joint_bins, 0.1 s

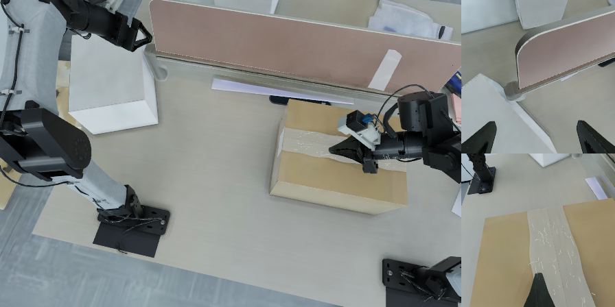R joints 37 86 65 -32 -38 -31, 240 -89 182, 1 78 -63, 99 -10 -10, 0. L joints 17 97 104 -65 28 31, 413 445 277, 59 -31 -75, -39 -92 7, 89. Camera -36 107 749, 35 8 -93, 21 -98 0

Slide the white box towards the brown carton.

128 128 128 128 128 128 0 130 131 131 129 126 126 249
